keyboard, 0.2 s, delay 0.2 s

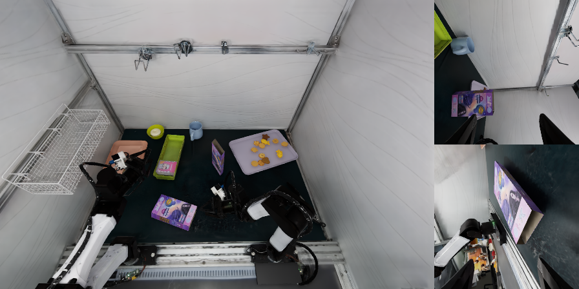R -42 848 290, -94 33 -8, 33 94 2, 67. L -276 622 437, 42 5 90, 14 -99 -1, 70. Camera 927, 1 78 63, 100 -1 0

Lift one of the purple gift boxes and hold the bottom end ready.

R> a14 f2 w1 i2 j3 x1 L> d1
